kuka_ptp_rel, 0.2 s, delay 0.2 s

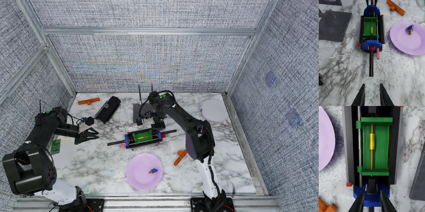R joints 32 127 116 -74 -15 -70, 359 -28 109, -6 27 -96, 97 22 1, 26. L joints 16 91 72 -74 48 94, 289 261 171, 18 -73 -66, -97 -24 0, 21. Camera -126 -51 887, 65 -1 -76, -1 -100 1

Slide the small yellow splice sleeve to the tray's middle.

R: PTP_REL {A1 -1.33, A2 -2.37, A3 -0.87, A4 -1.65, A5 -1.45, A6 -0.29}
R: GRIP(26.2)
L: GRIP(20.5)
